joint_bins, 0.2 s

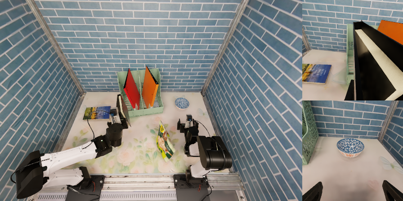R joints -2 89 10 67 4 -6, 359 -325 108, 97 -9 -21, -7 -99 11, 91. L joints -54 71 40 15 -57 -18, 311 116 258, 99 7 -14, 8 -99 9, 2. Camera -119 -56 899, 64 -2 -77, -1 -100 2

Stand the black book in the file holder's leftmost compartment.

128 128 128 128 128 128 255 128 128 128 126 129 127 0
